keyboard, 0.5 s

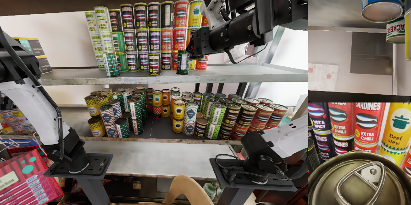R 144 11 421, -28 23 93, 95 -6 30, 52. L -556 189 395, 10 55 83, -100 4 9, 92. Camera 407, -1 46 89, 100 3 0

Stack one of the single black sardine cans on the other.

R> a59 r22 w10 i1 q2 x41
